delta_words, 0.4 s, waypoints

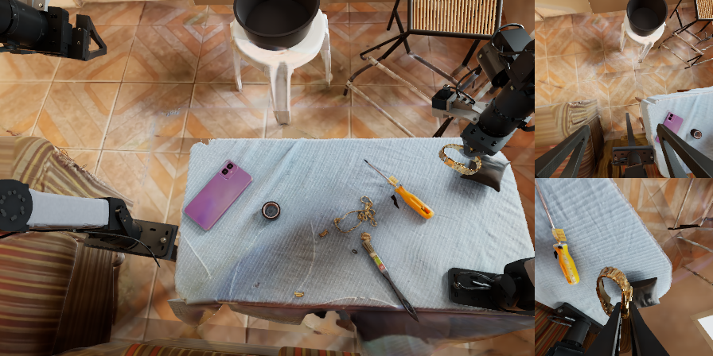R 362 614 291, 2 100 -7, 70 4 71, 12. L -374 410 425, 10 88 46, 98 -1 -20, 92. Camera 715, -8 93 37, 100 9 0

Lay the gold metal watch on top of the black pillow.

R right 52 up 8 away 6 tipaway 3 tipleft 1 close 12 L right 0
